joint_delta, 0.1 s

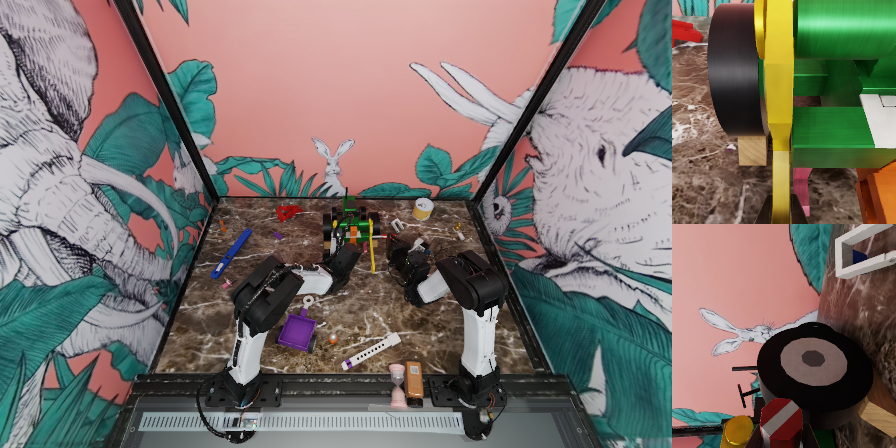R joints 22 120 40 76 6 91, 466 -138 91, 96 27 -8, -9 0 -100, 18. L joints -42 115 62 14 -38 -26, 431 55 61, 86 5 -51, 5 -100 0, 7. Camera -118 71 880, 63 -2 -77, 0 -100 2

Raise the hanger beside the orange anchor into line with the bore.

R500500500500500500482 L506476556345542460493
